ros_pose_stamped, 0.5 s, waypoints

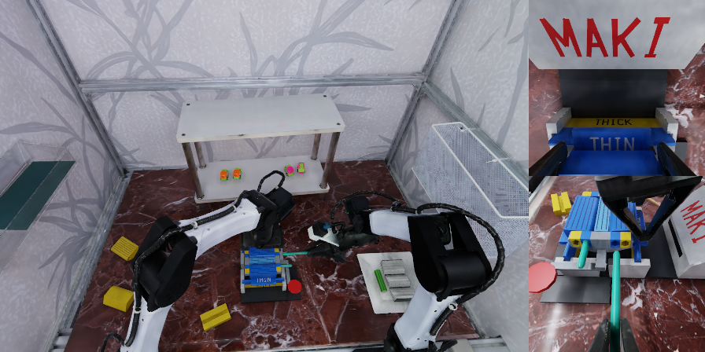R 284 -141 78, 0 83 -55, 100 0 1, 7. L 316 7 82, 21 0 -98, 1 -100 0, 75. Camera -116 22 828, 70 -4 -72, -6 -100 0
right_pose: {position: {x: 0.2838, y: -0.1405, z: 0.0780}, orientation: {x: -0.621, y: -0.625, z: -0.335, w: 0.333}}
right_gripper: {position: 0.0069}
left_pose: {position: {x: 0.3158, y: 0.0075, z: 0.0820}, orientation: {x: -0.994, y: -0.007, z: -0.106, w: 0.001}}
left_gripper: {position: 0.0755}

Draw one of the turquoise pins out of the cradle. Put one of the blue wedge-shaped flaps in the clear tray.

right_pose: {position: {x: 0.2819, y: -0.1395, z: 0.0793}, orientation: {x: -0.619, y: -0.622, z: -0.336, w: 0.342}}
right_gripper: {position: 0.0000}
left_pose: {position: {x: 0.3166, y: 0.0072, z: 0.0821}, orientation: {x: -0.994, y: -0.007, z: -0.108, w: 0.000}}
left_gripper: {position: 0.0681}
